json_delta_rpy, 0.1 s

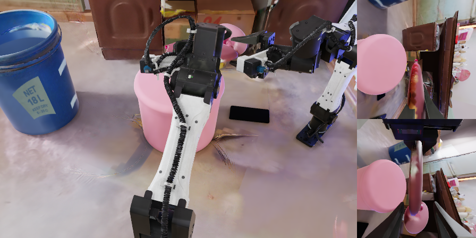R 198 -35 441, 94 30 -16, 23 -19 96, 58. L 286 82 446, 85 -42 -31, 24 -23 94, 10. Camera -153 517 865, 49 -48 -73, -70 -71 0

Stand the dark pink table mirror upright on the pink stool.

{"right": {"position": {"x": 3.5, "y": 1.0, "z": -0.8}}, "left": {"grip": 0.00}}
